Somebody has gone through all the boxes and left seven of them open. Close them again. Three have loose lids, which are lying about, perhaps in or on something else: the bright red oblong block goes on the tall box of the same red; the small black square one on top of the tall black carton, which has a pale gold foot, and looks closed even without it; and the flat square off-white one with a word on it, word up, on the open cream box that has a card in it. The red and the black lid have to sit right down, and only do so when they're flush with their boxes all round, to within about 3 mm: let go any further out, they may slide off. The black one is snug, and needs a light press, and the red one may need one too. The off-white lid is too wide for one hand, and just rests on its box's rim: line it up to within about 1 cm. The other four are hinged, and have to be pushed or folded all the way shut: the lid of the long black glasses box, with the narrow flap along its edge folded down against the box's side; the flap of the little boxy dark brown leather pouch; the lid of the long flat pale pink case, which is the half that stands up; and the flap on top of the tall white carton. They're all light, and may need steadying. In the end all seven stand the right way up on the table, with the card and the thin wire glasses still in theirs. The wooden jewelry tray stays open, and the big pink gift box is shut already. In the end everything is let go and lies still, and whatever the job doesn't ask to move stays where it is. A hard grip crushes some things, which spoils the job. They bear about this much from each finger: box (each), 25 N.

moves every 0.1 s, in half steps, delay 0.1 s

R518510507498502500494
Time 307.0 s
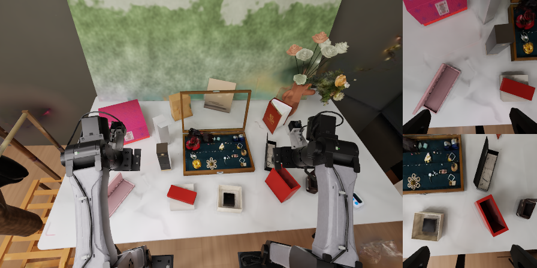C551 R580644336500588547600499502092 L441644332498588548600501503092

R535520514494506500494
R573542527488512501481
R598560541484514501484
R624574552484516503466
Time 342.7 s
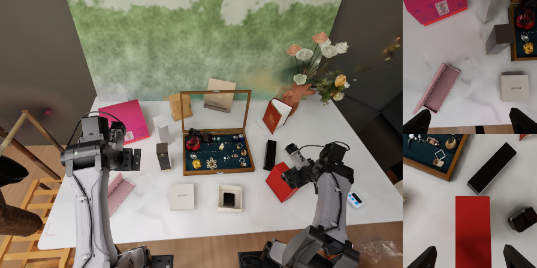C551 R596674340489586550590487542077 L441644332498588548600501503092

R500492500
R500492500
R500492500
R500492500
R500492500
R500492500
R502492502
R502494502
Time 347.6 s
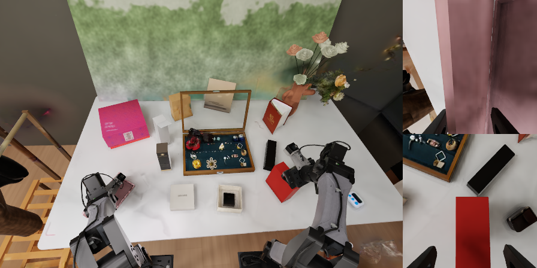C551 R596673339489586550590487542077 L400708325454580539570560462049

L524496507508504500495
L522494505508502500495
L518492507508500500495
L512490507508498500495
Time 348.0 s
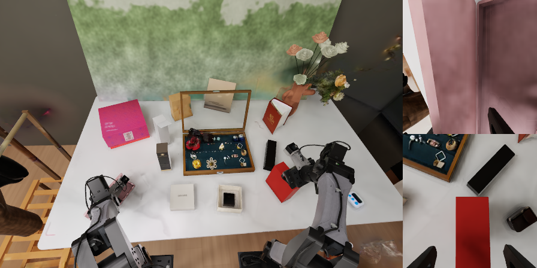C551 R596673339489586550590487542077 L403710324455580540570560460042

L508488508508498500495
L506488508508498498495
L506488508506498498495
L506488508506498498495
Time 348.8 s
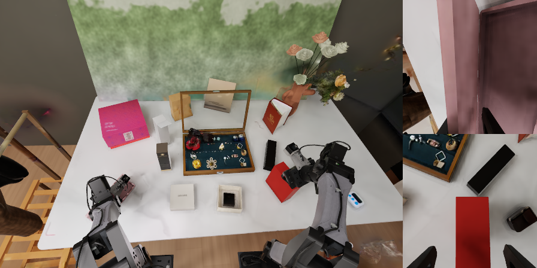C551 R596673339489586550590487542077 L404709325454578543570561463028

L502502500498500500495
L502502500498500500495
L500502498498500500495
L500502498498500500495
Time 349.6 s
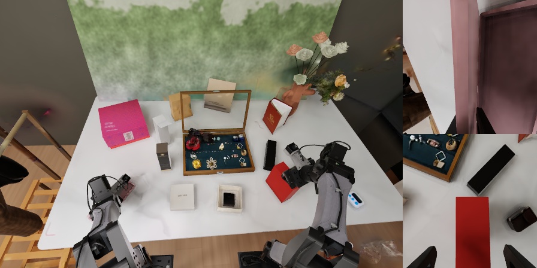C551 R596673339489586550590487542077 L404709325455578543570561463016

hold
L500502500500500498534
L500502500500500498534
L500502500500500500519
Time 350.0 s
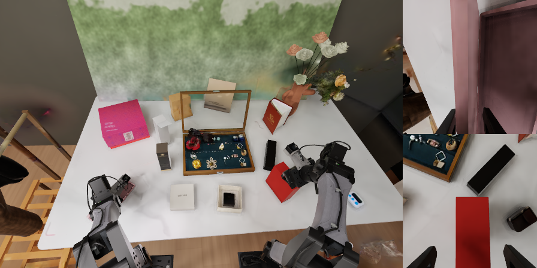C551 R596673339489586550590487542077 L404709325455578543570561463040

hold
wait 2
L510472496504500502500
L518444493508500504500
L531426485508500504507
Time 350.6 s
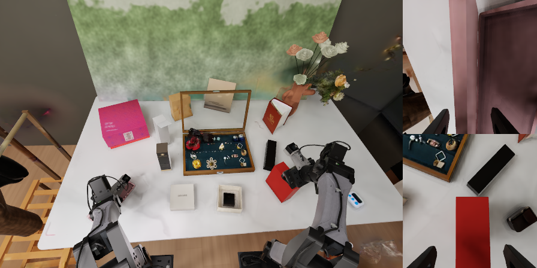C551 R596673339489586550590487542077 L405707325455578543570561463050

L537426482504498502507
L533430480
L527428481494496496500
L511418486496496498495
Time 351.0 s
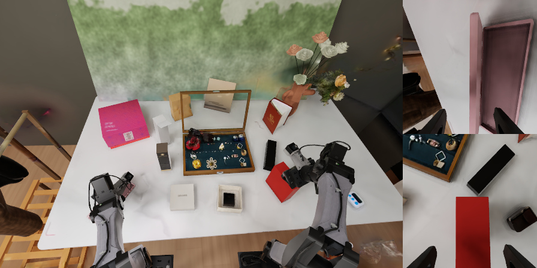C551 R596673339489586550590487542077 L410696323454575547568564464056

L500414490496496500495
L482446499507496520495
L468478508516496539495
L459508512522498549495
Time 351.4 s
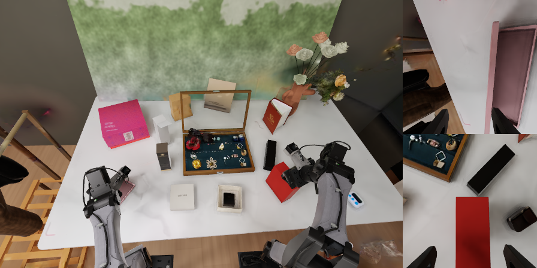C551 R596673339489586550590487542077 L410686323451573547566566466050

L453514524525500555495
L454504532526500547495
L460492538524502537495
L470496537521502527500
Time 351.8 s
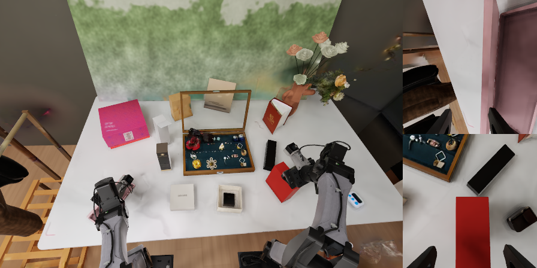C551 R596673339489586550590487542077 L406696322439562549555578469043

L479508527517502519500
L485520517513502515500
L487524515511502513500
L491524514512500511500
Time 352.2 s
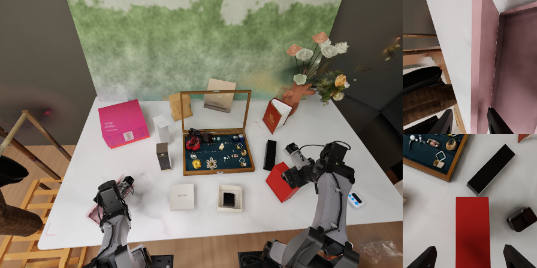C551 R596673339489586550590487542077 L405702324436558551551581471042

L497522512510500508500
L508512504508500504500
L518506501508500498500
L524510495504500490500
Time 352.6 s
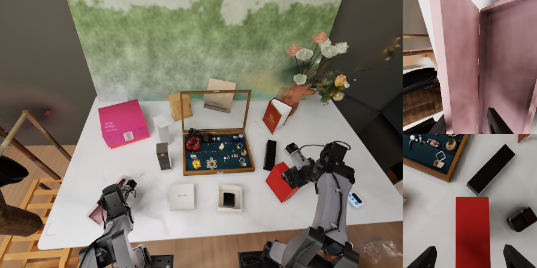C551 R596673339489586550590487542077 L406708324437559551551581469042

L529518489499498486500
L523516489499498488500
L516514491498498490500
L506508492
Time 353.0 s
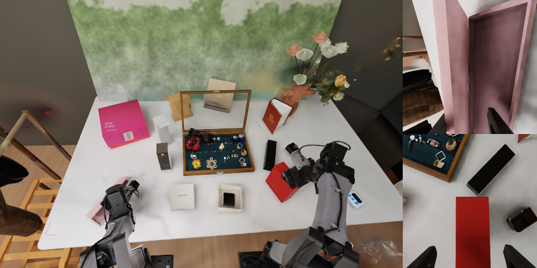C551 R596673339489586550590487542077 L409710323440562550554578469042

L504502496
L504500498
hold
hold
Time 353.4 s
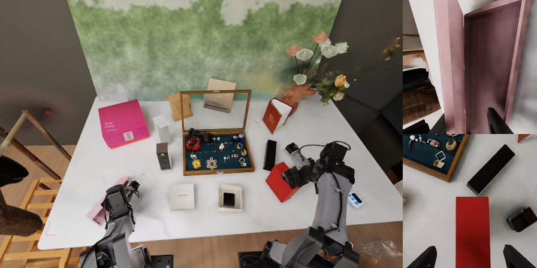C551 R596673339489586550590487542077 L410711323440563550556577470042

hold
hold
hold
hold
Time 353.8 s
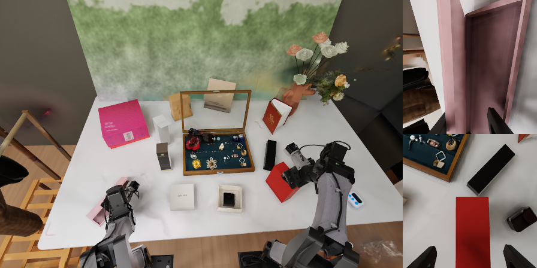C551 R596673339489586550590487542077 L410711322440563550556577470042

hold
L504474502500502496500
L506450504500504490500
L508448504493506478500
L508458508484506465500
L512490499466504446500
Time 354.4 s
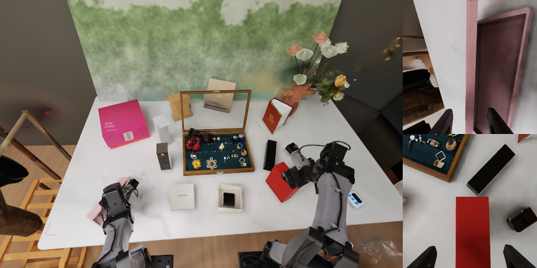C551 R596673339489586550590487542077 L410704323444565551559575470042

L521516487455504432500
L525524483453504426500
L531518479457504426500
L535512480467506438500
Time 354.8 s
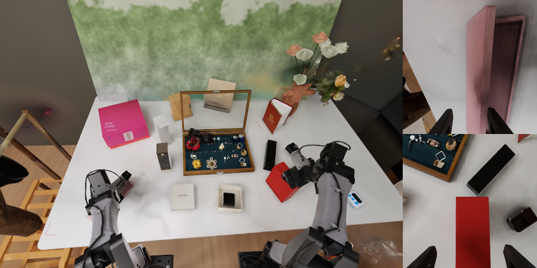C551 R596673339489586550590487542077 L409702324463585538576551459041

L535508482474506451500
L533508482482506465500
L523506487487506477500
L514504493493506486500
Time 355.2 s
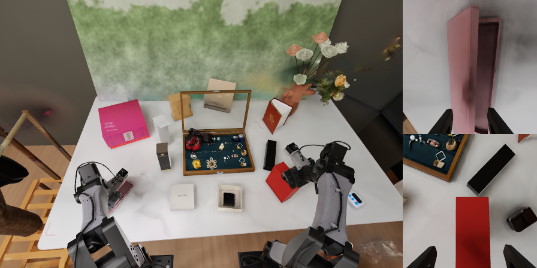C551 R596673339489586550590487542077 L412702322482594528584530455041

L508502498494506490500
L504500502496504492500
L502498504498504492500
L500498504498504494500
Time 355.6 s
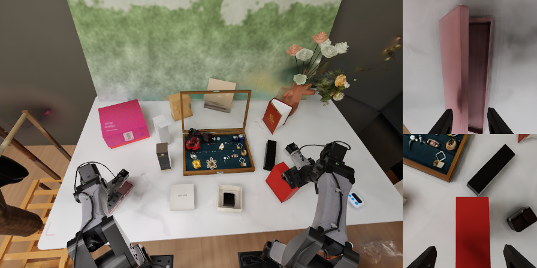C551 R596673339489586550590487542077 L413703321485595526585526454041

hold
hold
hold
hold
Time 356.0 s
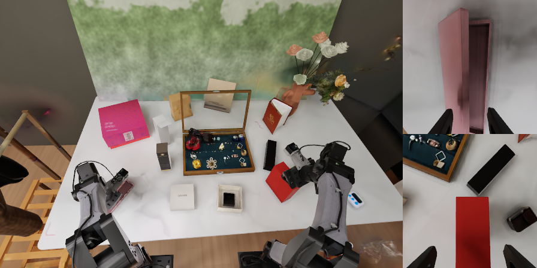C551 R596673339489586550590487542077 L413703322487596526585524453041

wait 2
L496512500
L496526502
L504534496
L512540493
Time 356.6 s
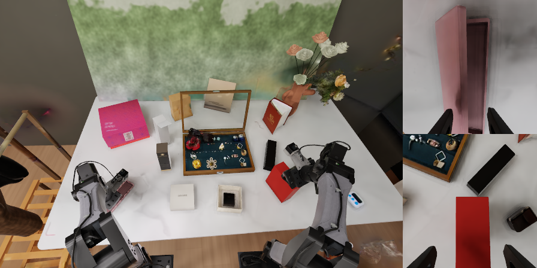C551 R596673339489586550590487542077 L413704322488596525585523453041

L519544489
L520542491
L516538495506498504500
L514534501506498504500
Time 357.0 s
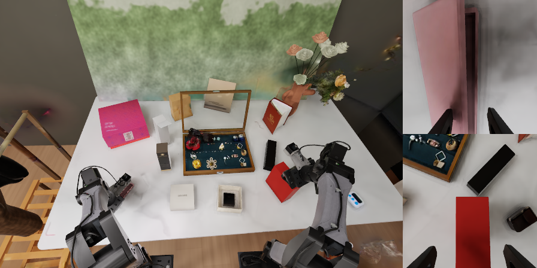C551 R596673339489586550590487542077 L415710319490597523585520452041

L508530502506498504500
L506528504508496506500
L504522504506496504500
L504518502504496504500
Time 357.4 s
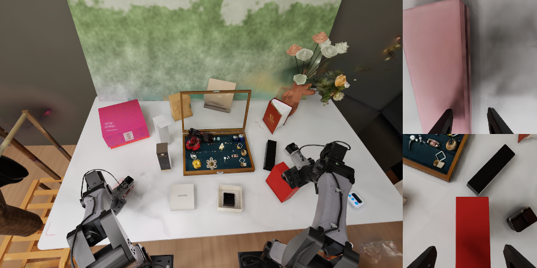C551 R596673339489586550590487542077 L417714318489597524585521451041

L502510504504496504500
L502510502
L504512498
L504512498
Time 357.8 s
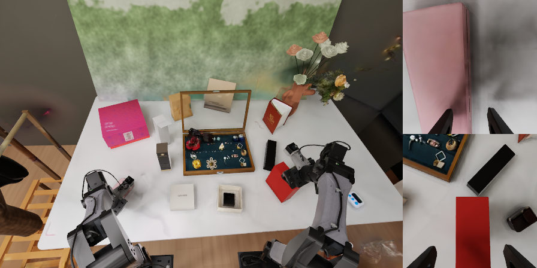C551 R596673339489586550590487542077 L417714319489596525584523451041

L502510498
L500506496
L502506492
L502506490
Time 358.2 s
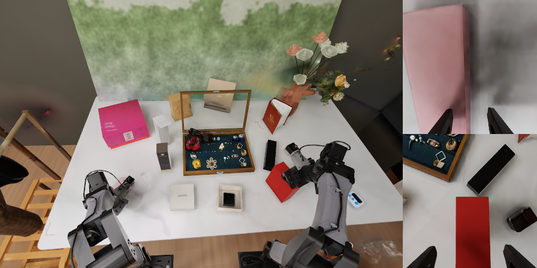C551 R596673339489586550590487542077 L417715320487595527585524453041

L502506490
L502506490
L502504490
L498476498506500504500
L494450506515500513500
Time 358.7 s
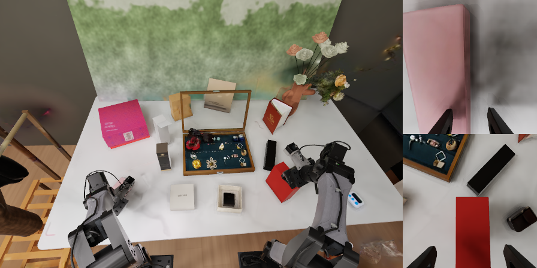C551 R596673339489586550590487542077 L417715320487595527585525453041

L489432512523500517500
L485420521527500517500
L495408532528498511500
L506398538528498505500
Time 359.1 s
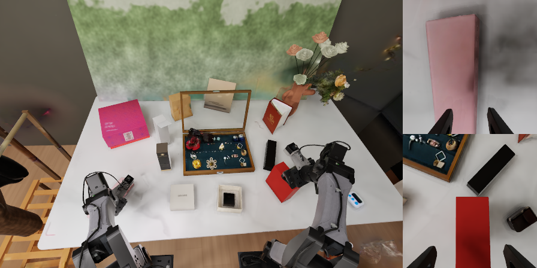C551 R596673339489586550590487542077 L416708320481592535583534456041

L529372559530494491500
L544342580535492482500
L563340599535488472495
L579354600532486463495
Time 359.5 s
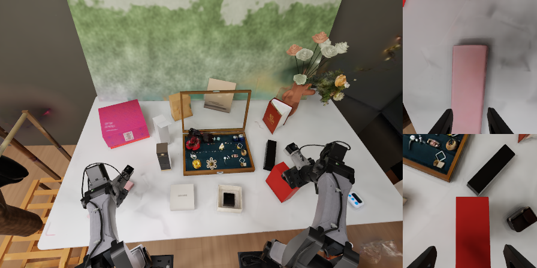C551 R596673339489586550590487542077 L421693328481588544585537462040

L597376603546486452495
L603390607561484445495
L610416621571482441495
L611420645581482440495
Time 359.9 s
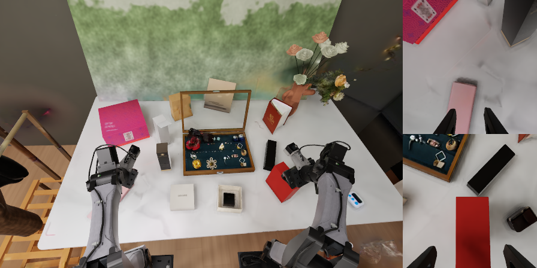C551 R596673339489586550590487542077 L435679341495581558593525473033

L615420660587484446495
L610406669590484450495
L596398663586486462495
L577390650579484472495
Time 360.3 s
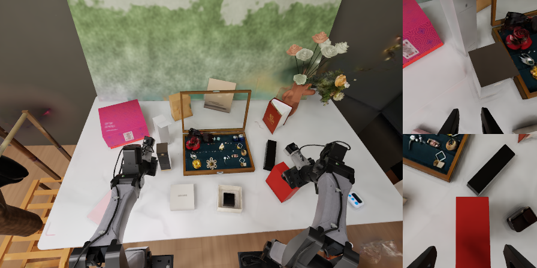C551 R596673339489586550590487542077 L456679359510563577598507482026

L548388620569484479495
L534396596559488485495
L515404567549492490495
L504408550540494494495
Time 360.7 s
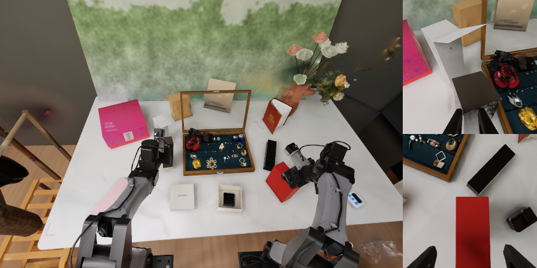C551 R596673339489586550590487542077 L466677373511546588599501488020

L498412538534496496495
L500422532530498497495
L501426530528498497495
L501428530526498497495
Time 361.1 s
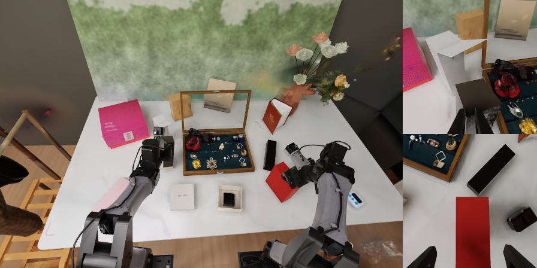C551 R596673339489586550590487542077 L466674375509541591599500490013

L503434526524500497495
L503446522520500499495
L501464514512500499495
L500484506
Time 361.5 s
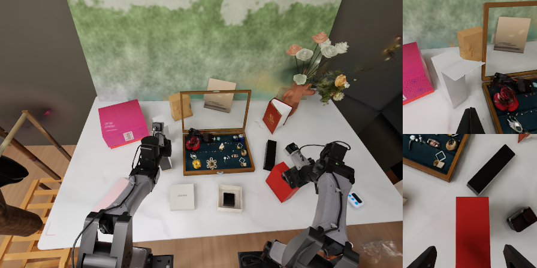C551 R596673339489586550590487542077 L466667378509532594600500490001

L500496502
hold
L500504500
L500504500498500500508
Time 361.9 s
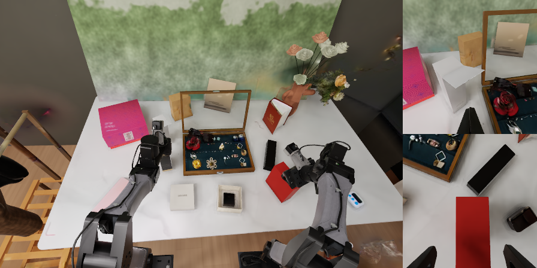C551 R596673339489586550590487542077 L466665378509531595600500490000

L500504498
L500504498
L500504498
L500504498
L500504498
L500504498
L501510512
L503514526
L504518542
L504516552
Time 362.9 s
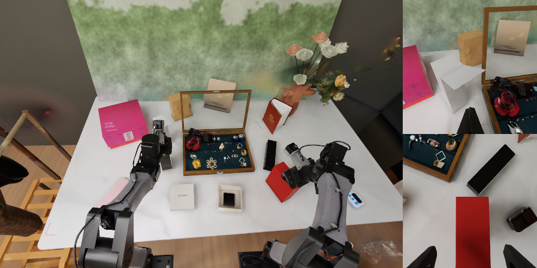C551 R596673339489586550590487542077 L466668381509533594600500490000

L504506550
L504498546508500500500
L501490528508500500500
L499486516508500500500
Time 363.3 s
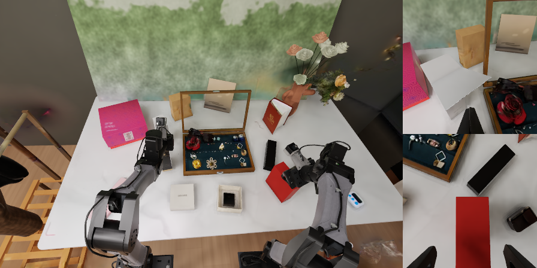C551 R596673339489586550590487542077 L467672388509535593600500490000

L500486508508500500500
L500486506508500500500
L498488506506500500500
L498490506
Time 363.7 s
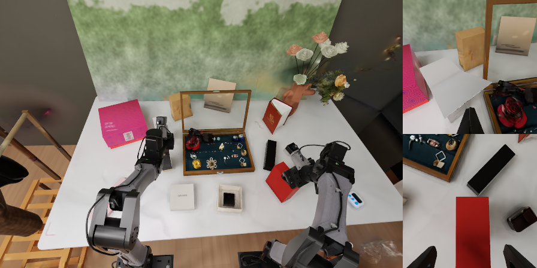C551 R596673339489586550590487542077 L467671389509533594600500490000

L498492504
L498494504
L500496502
hold
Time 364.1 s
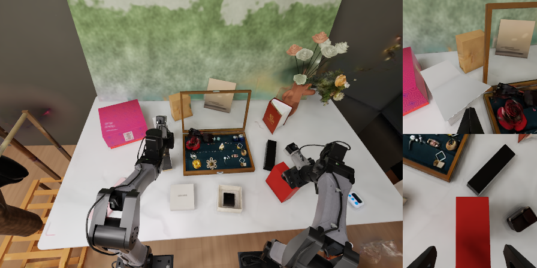C551 R596673339489586550590487542077 L467670389510532594600500490000

hold
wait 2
L496490506502500500500
L494480510
L491470514506500500500
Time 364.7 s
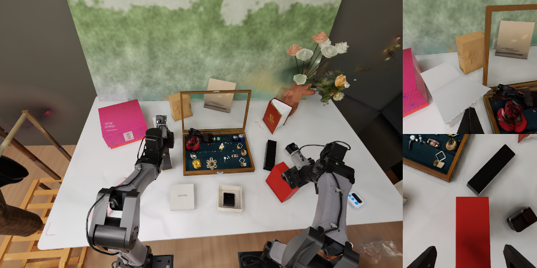C551 R596673339489586550590487542077 L467669390510531595599500490000

L489468514506500500500
L483474513506500500500
L481478515508500500500
L481480519508502500500
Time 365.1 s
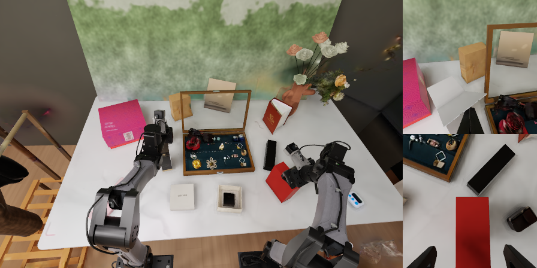C551 R596673339489586550590487542077 L466663392508526596600500491000

L485480521508504500500
L491482516506504500500
L498486506504504500500
L504494500502506502500
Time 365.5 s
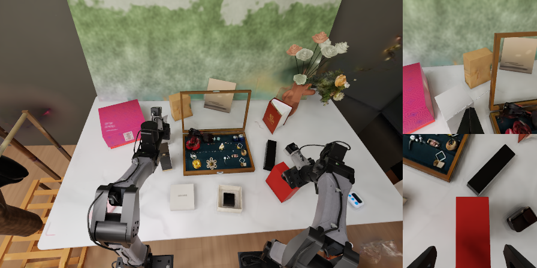C551 R596673339489586550590487542077 L463661395507523597600500493000

L504496500
L504496498
L504496498
L502498498
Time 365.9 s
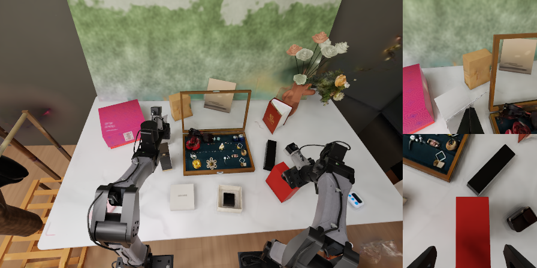C551 R596673339489586550590487542077 L463660396508523597600500492000

hold
hold
hold
hold
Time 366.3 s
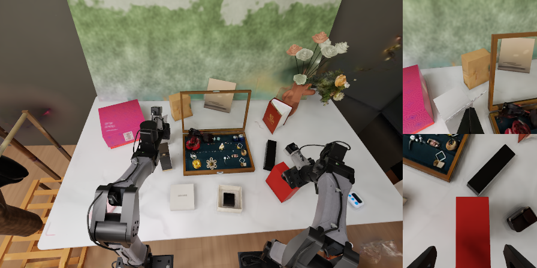C551 R596673339489586550590487542077 L463660395510523597600500490000

hold
hold
L491494512502498498500
L485488521504498498500
L476488533
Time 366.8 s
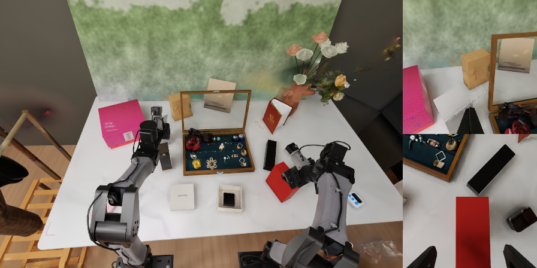C551 R596673339489586550590487542077 L463660396510522597600501490000

L474494541
L476508541494500500500
L478518541490502502500
L480532535478502501500
